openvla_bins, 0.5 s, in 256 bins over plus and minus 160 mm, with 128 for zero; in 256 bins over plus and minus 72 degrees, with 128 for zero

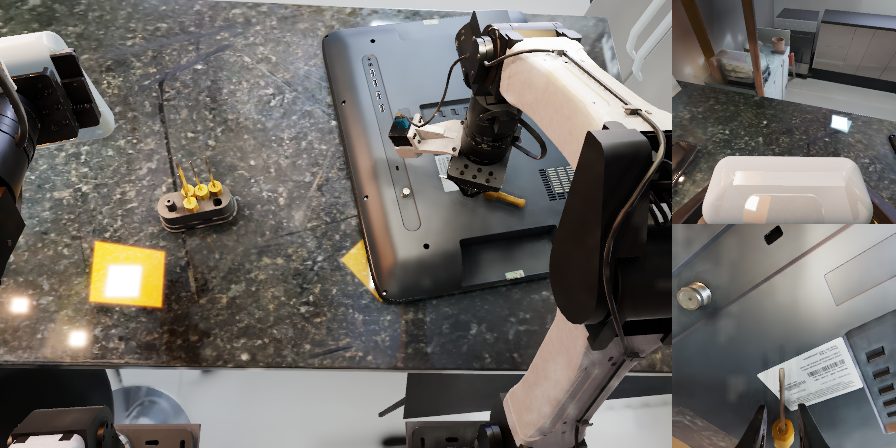R 184 -56 740, 6 43 90, 34 -86 39, 25. L -300 -149 524, -22 -67 71, 97 -20 11, 89. Camera 716, 5 -39 -92

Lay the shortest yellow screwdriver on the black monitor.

107 108 103 133 113 133 70 162 133 128 126 121 130 131
